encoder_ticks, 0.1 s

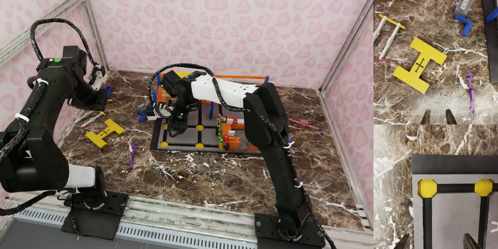R joints 53 125 109 -57 -8 -43, 279 102 97, 4 30 -95, 99 10 7, 52. L joints 14 60 64 -67 6 12, 240 342 208, 42 0 -91, -1 -100 0, 16. Camera -278 -32 746, 67 10 -74, 15 -99 0
2647,3473,3294,1395,1955,1557,52,2212,2732,2778,1291,2121,2189,16

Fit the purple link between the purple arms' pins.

2684,3514,3305,1470,1921,1616,54,2212,2732,2778,1291,2121,2189,16
